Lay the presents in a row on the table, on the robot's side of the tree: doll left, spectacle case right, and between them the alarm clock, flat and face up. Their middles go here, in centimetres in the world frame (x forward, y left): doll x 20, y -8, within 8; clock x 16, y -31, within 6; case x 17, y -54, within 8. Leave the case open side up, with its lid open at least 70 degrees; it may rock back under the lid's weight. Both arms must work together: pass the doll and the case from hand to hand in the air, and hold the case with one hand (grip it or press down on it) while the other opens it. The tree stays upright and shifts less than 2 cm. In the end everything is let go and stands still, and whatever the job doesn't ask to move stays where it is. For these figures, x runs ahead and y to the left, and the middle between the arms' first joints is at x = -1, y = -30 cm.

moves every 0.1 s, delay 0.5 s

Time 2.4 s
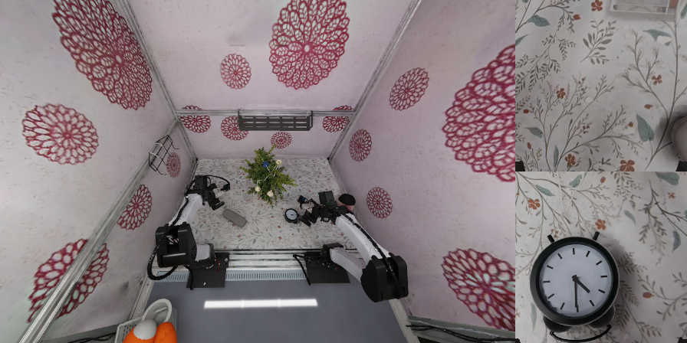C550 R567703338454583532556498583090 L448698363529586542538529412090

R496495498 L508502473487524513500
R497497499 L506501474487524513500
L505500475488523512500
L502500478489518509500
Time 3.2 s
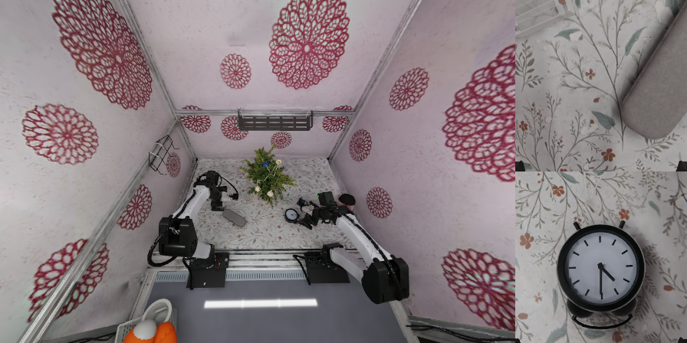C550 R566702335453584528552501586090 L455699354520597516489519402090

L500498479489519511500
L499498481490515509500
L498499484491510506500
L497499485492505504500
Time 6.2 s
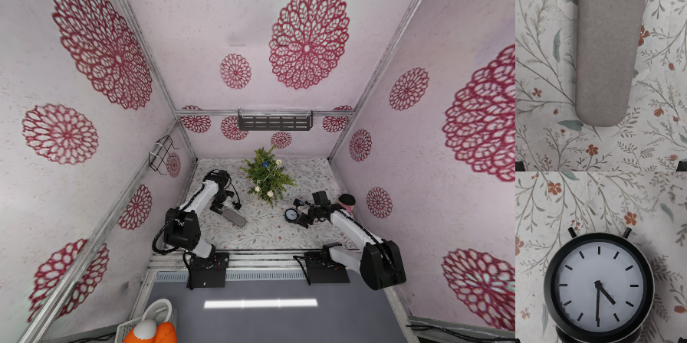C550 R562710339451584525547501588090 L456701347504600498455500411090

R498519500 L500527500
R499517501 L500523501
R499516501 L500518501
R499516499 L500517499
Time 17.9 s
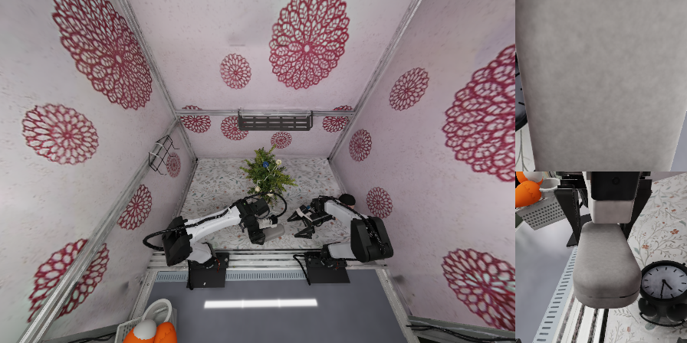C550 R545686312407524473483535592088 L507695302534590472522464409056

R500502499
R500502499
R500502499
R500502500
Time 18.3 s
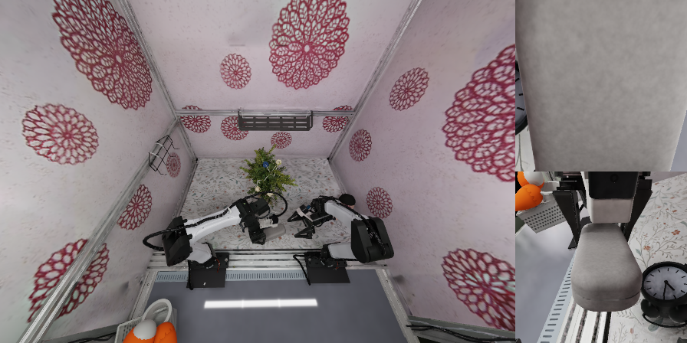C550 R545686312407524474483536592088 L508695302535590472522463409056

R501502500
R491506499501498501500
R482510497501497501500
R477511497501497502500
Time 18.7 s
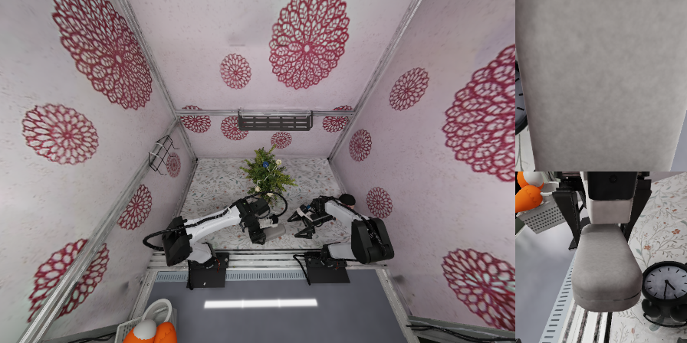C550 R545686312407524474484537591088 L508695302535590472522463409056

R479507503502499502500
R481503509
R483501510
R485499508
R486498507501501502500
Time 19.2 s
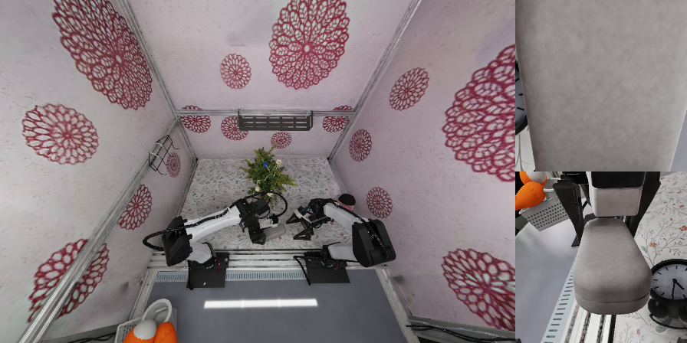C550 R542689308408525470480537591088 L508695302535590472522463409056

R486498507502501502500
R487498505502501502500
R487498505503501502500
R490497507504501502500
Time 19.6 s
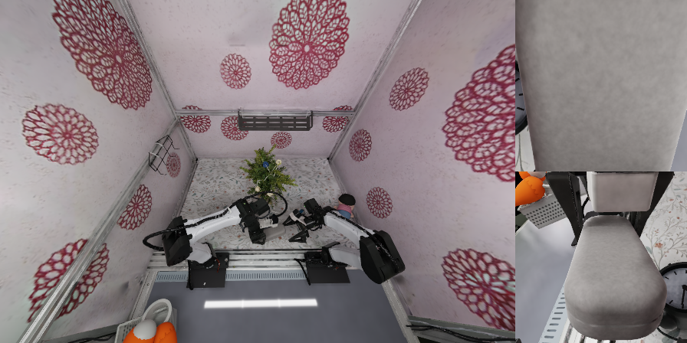C550 R537691308408525470481538591088 L508695302535590472522463409056

R492497509505501501500
R495498509506502501500
R496499507505501500500
R496500506505501500500
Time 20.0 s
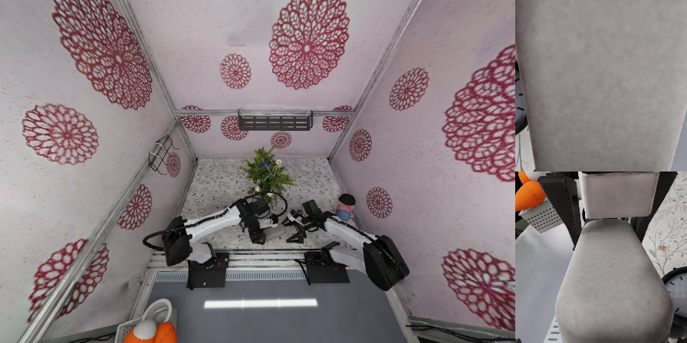C550 R534692307408523469480541589088 L508695302535590472522464409056

R496500506505501500492
R497500505505501500492
R498500504504501500484
R499500502502500500484
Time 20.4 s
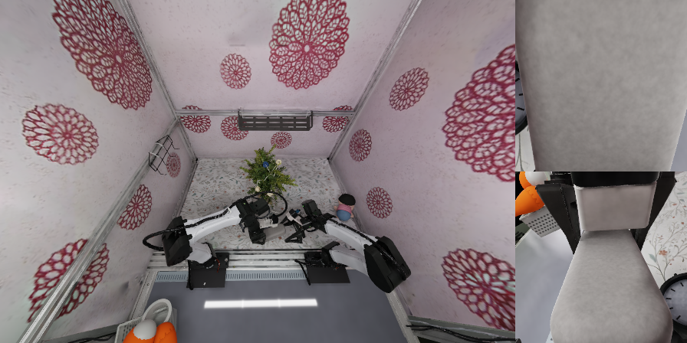C550 R533691308407522470480541589088 L508695302535590472522464409056

R500500501501500500484
R500500500500500500484
R500500500500500500484
R500500500500500500484
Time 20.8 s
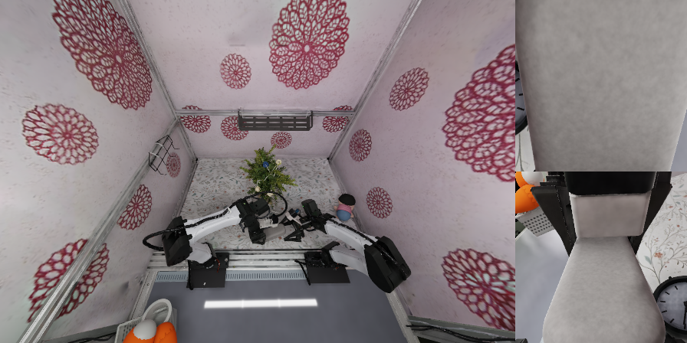C550 R533691309407523471481538591076 L508695302535590472522464409056

R500499499500499500484
R500499499500499500484
R500499499500499500492
R500499499500500500492
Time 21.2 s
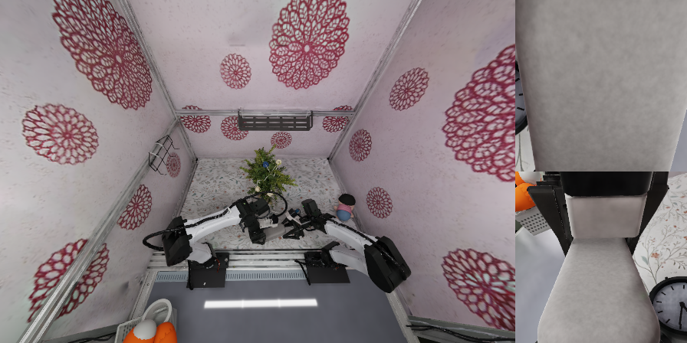C550 R532691309407523472482537591051 L508694302535590472522464409056

R500499499500500500492
hold
hold
hold
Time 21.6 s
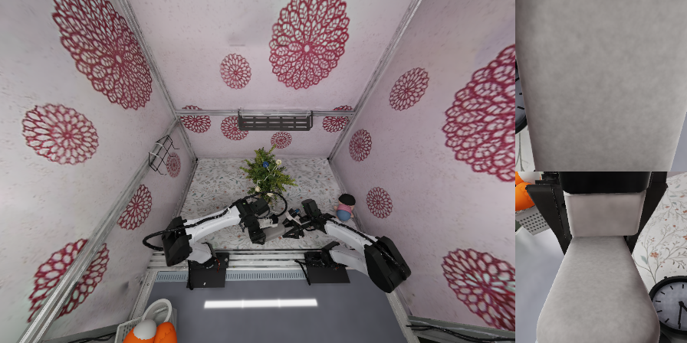C550 R532691309407524472482537591050 L508694302535590472522464409056

R500499500500500500515
R500499500500500501515
R500499500500500501511
hold
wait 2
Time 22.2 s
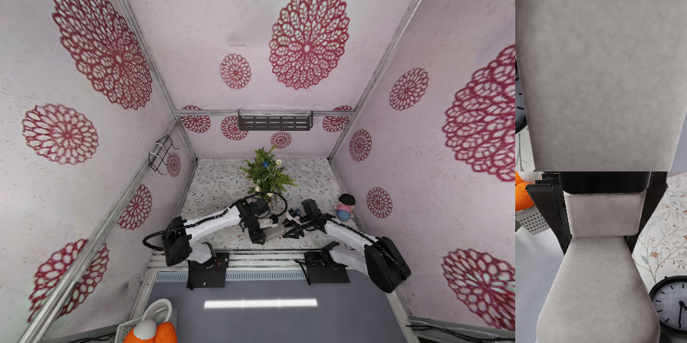C550 R533691309407524472482537591053 L508694302535590472522464409056

R499497502
R498495502
R498495502
R499495502
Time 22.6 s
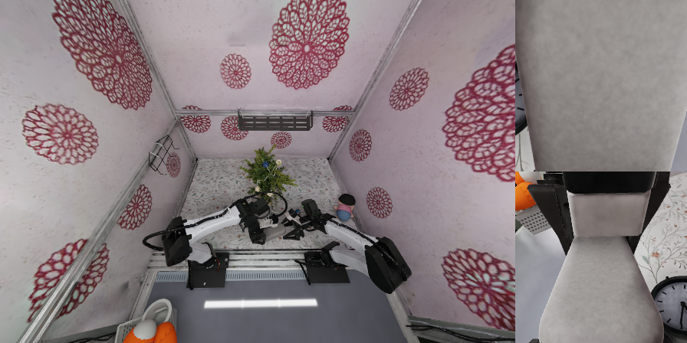C550 R532691309407524471481537591063 L508694302535590472522464409056

R499496501500499500492
R499496501501499500492
R499496501501499500484
R499497501501499500484
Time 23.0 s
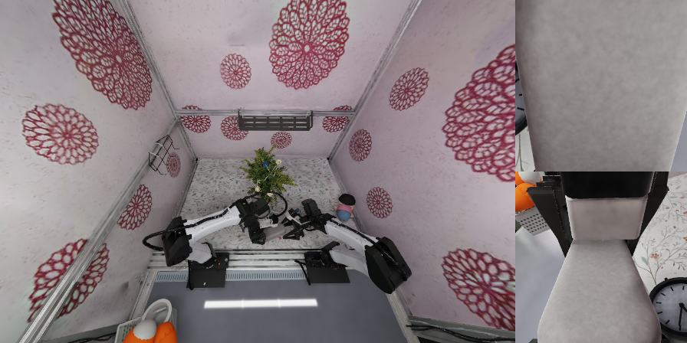C550 R532691309407523472482537591063 L508694302535590472522464409056

R499497501501499501484
R499497501502499502484
R499497501503499502492
R499496501503499502492
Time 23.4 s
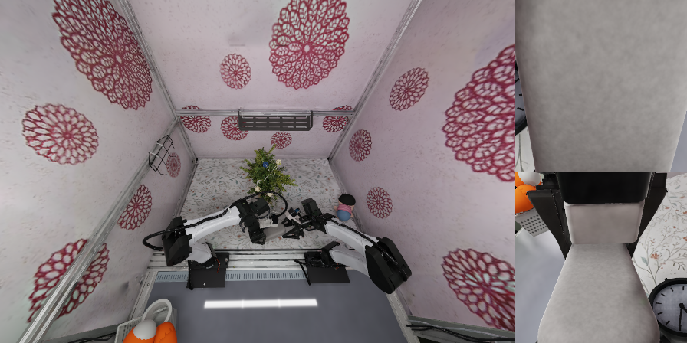C550 R532690309407524472482538591056 L508694302535589472522464409056

R499496501503499502492
R499496501503499502490
R499497501503499502490
R499497501503499502490
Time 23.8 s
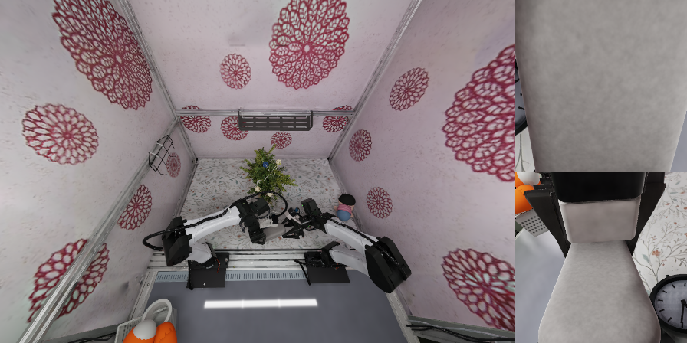C550 R532690309407524471483540590054 L508694303535590473522464409056

R499497501503499502490
R499497501503499502490
R499497501503499502490
R499497501503499502490
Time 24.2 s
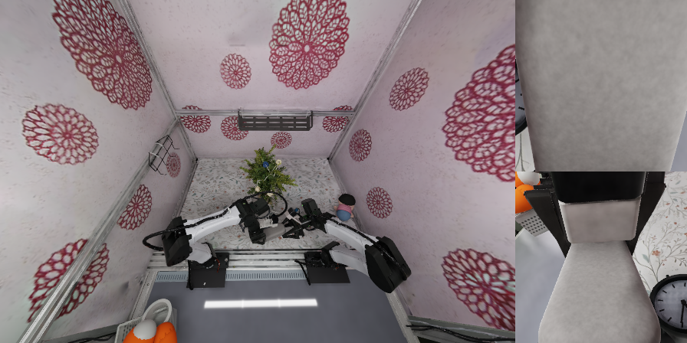C550 R532690309407524471483540590054 L508694303535590473522464409056

R499497501503499502490
R499497500502499502490
R499497500502500502490
R499497500
R499497500
R499498500
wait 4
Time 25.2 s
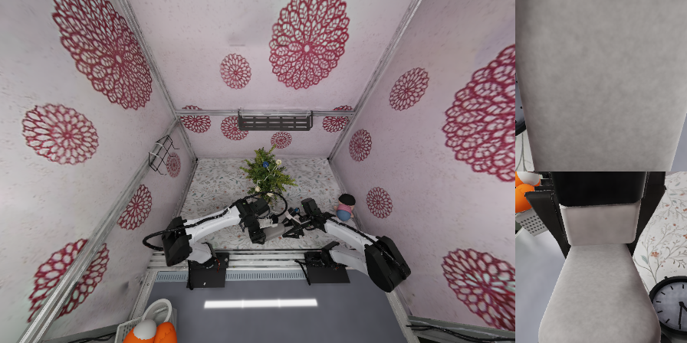C550 R532690310407524471482539591054 L508695303535590473522465409056

hold
hold
hold
R501500499500499500514
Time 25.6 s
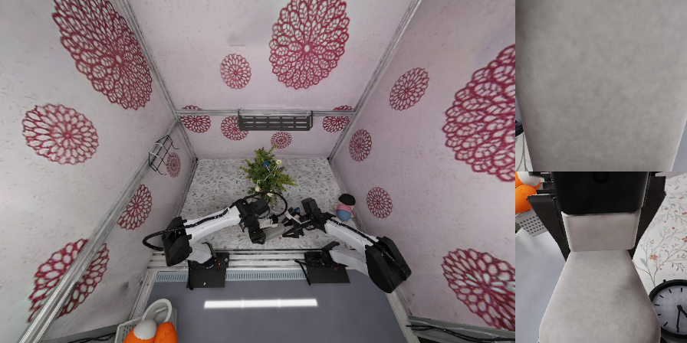C550 R532690310407524472482537591054 L508695303534590473521465409056

R501500499500499500511
R501501499498500499507
R502509499492503494500 L498502504
R503513499489504492500 L497502505504500501490
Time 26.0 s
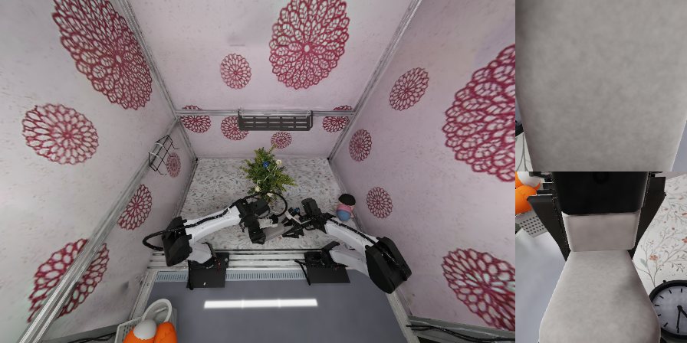C550 R532690310407523472482537591054 L508695303534590473521465409056

R503513499489504491500 L497502505504500501490
R502511500490504492500 L498502504504500501490
R501507501492503493500 L498502504503500501490
R500505501494502494500 L498501503
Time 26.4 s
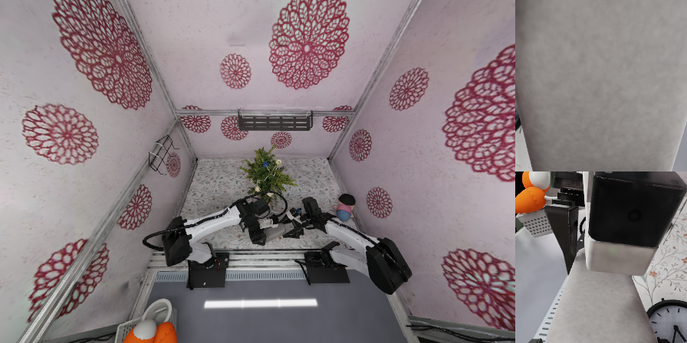C550 R531686310406519470476527593064 L509694301536588470521461410056

R500504501495502495500 L499501502
R500504501496502496492
R501504501497502497492
R501503500497501497484
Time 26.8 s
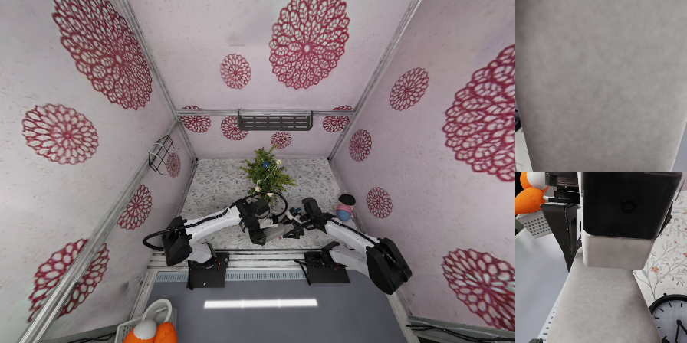C550 R532687310407521471478532592064 L508694302535589471522462410056

R501503500497501498484
R501503500497501498484
R501503500497501498492
R501503499497501498492
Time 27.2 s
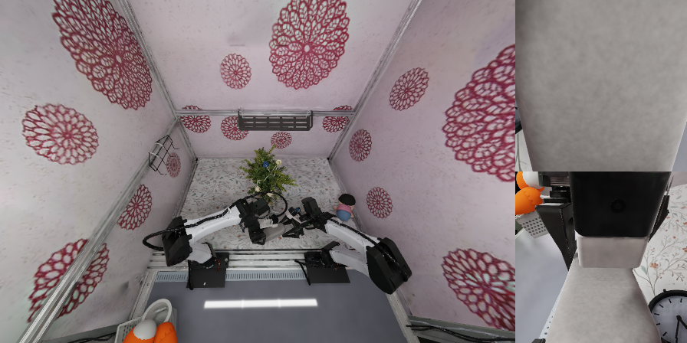C550 R531688310407522471480534592057 L508694302535589472521463409056

R501502500497500498492 L499500501501500500514
R501502500497500498490 L499500501501500500511
L499499500501500500508
R499496501503500502490
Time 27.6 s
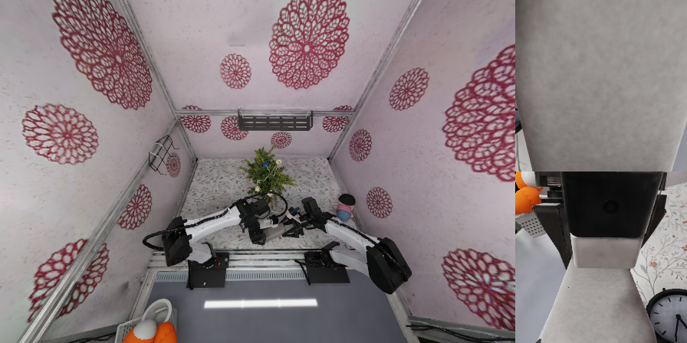C550 R531688310407522471480534592056 L508695302535589472521463409056

R498494502505499504490 L498501498
R498494502505499504490 L498501498
R499495501504499503490 L494496500500501499500
R499496500503499502490 L491490501501503497500
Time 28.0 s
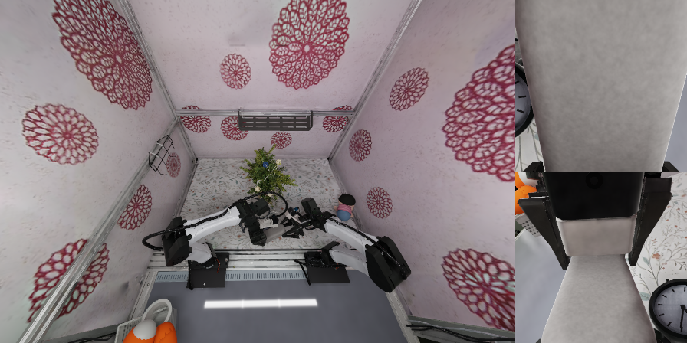C550 R532690309408525471483541589056 L508694302536590473521465409067

R500497500 L492490501501502496500
R500497500 L494494500
R500498500 L497498498498502499492
R500498499 L498501497497501501492
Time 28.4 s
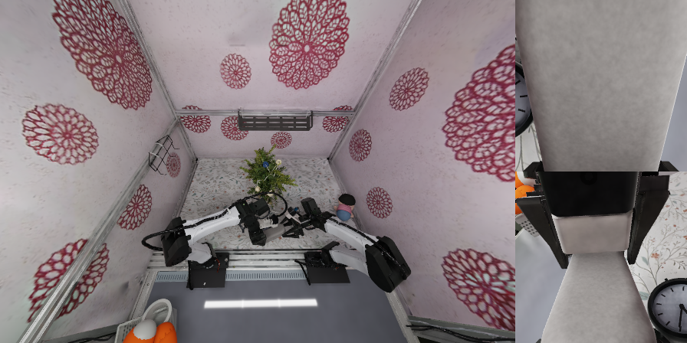C550 R532689310407524471482539590056 L508694302536590474521465409067

L498501497497501501484
L499501498497500500484
L500501498497500500484
L500501498498501500484
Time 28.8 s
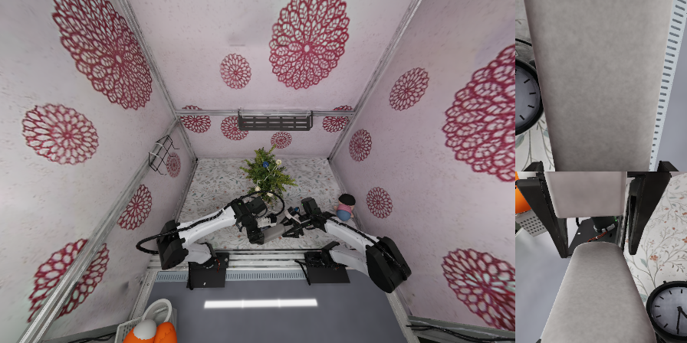C550 R532689310407524471482537591056 L507692303539589476518467407064

L500501498499501501484
L500501498499501501492
L500501498499501501492
R502499501498501500490 L501500502504501501492
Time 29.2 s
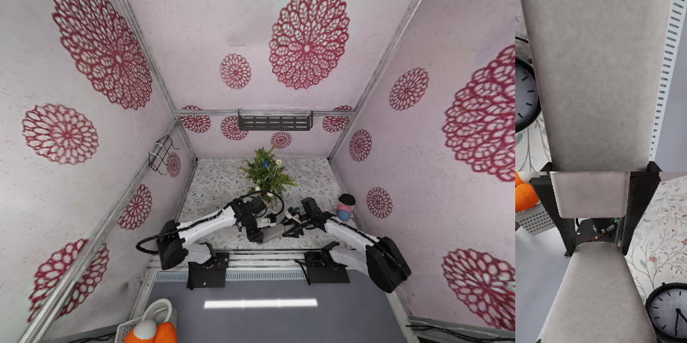C550 R532689310407524471481535592056 L506691303539589475518466408049

R503498504498502500490 L502499506508500502490
R506498507499504499490 L504498512516499503490
R509497510498505498490 L506496518523499504490
R511497513497507497490 L508495522528498504490
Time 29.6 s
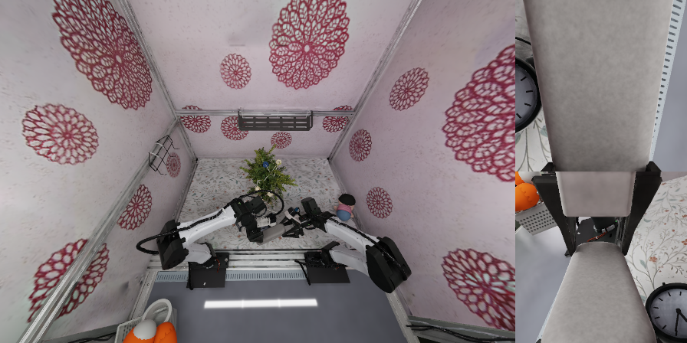C550 R532689310407524471481536591056 L506692303539588474518465408049

R513498514493509495490 L508494525531498504490
R514501514489510493490 L508492526533498503490
R515503514485511491490 L508492527534498503490
R516506514481513490490 L508492528535497503490
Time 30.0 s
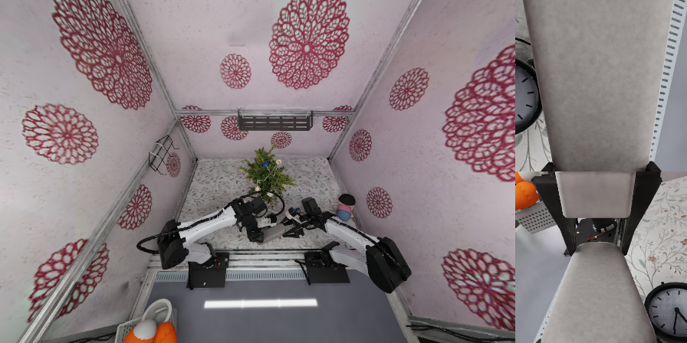C550 R533689310407525473481531593056 L507692304538590478519470407049

R514507510485511491490 L507491530534495501484
R512508506491508492490 L509489532533492498484
R512508508494507492490 L510487532533491496484
R512507507495506493490 L510486533533490495485
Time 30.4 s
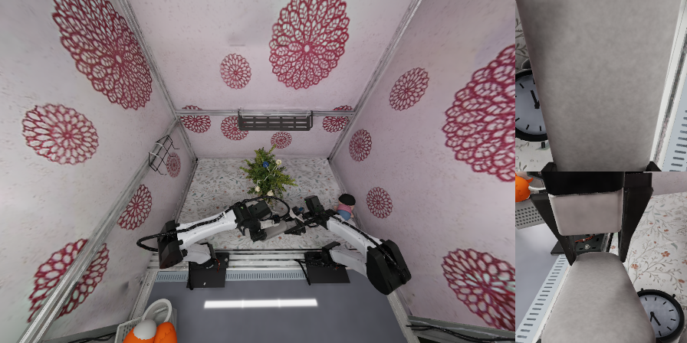C550 R536686315406526479486526596056 L510691307534594500519493402040

R512507507496505494490 L510484534533489494487
R511507506496505495490 L510483533533488493490
R511507506496505495490 L512482532533488491494
R512507506496505494490 L513482531533488490500
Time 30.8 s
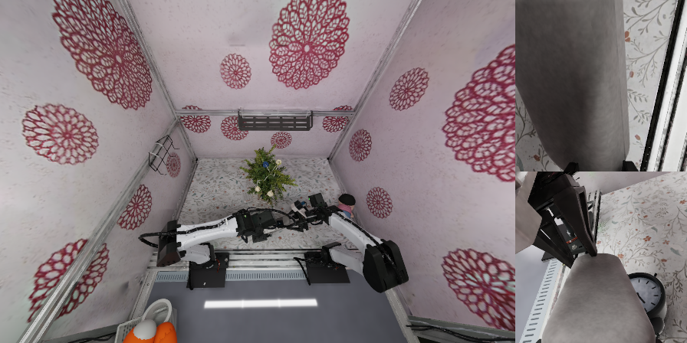C550 R539686320405529487498536593056 L512692311530592524515520403021

R512508507496505493490 L513482531532488489500
R512508507497505493490 L513483530532488489500
R512509506496506493490 L513482528532488489500
R509510503496504494490 L510482522525490490500
